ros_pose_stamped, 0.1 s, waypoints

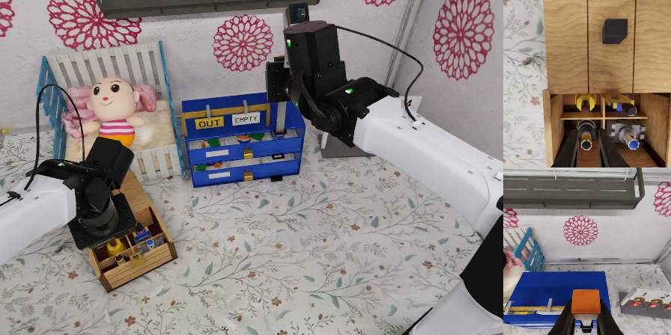R 457 -167 333, 94 -2 -34, -2 -100 0, 22. L 319 200 99, 32 13 -94, 35 -94 -1, 21. Camera -119 2 745, 65 -12 -76, -18 -98 0
right_pose: {position: {x: 0.4572, y: -0.1665, z: 0.3328}, orientation: {x: 0.820, y: -0.008, z: 0.573, w: 0.004}}
right_gripper: {position: 0.0218}
left_pose: {position: {x: 0.3189, y: 0.1999, z: 0.0992}, orientation: {x: -0.969, y: -0.176, z: -0.171, w: 0.034}}
left_gripper: {position: 0.0213}

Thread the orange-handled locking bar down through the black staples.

right_pose: {position: {x: 0.4593, y: -0.1659, z: 0.3001}, orientation: {x: 0.819, y: -0.008, z: 0.574, w: 0.005}}
right_gripper: {position: 0.0099}
left_pose: {position: {x: 0.3190, y: 0.2004, z: 0.0996}, orientation: {x: -0.970, y: -0.173, z: -0.167, w: 0.037}}
left_gripper: {position: 0.0214}
